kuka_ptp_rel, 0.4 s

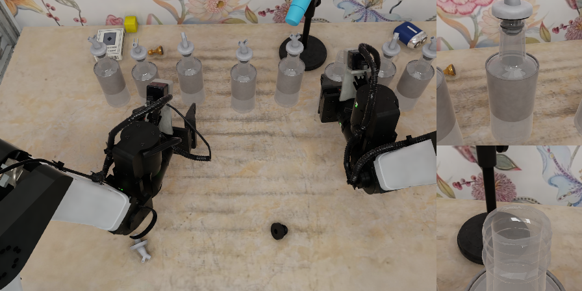R joints 14 120 52 56 8 1, 526 -196 91, 98 10 -19, 10 -99 1, 52. L joints -27 112 40 60 -17 -3, 450 123 100, 97 -17 -18, -18 -98 0, 68. Camera -8 0 705, 52 5 -85, 3 -100 -4

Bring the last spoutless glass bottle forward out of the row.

R: PTP_REL {A1 3.48, A2 -6.42, A3 -9.82, A4 1.06, A5 -20.65, A6 -4.52}
R: GRIP(34.1)
L: GRIP(69.3)
